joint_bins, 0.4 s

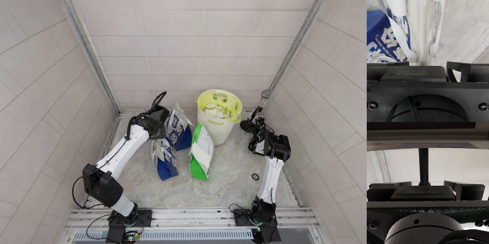R joints -19 143 71 76 -18 2, 584 -450 95, 100 -2 6, 2 100 2, 53. L joints -26 90 91 -68 -20 -36, 346 200 247, 47 15 -87, -23 97 4, 62. Camera -131 56 899, 65 -1 -76, -1 -100 1

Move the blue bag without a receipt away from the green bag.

119 53 64 101 119 123 156 129 128 126 130 128 128 60
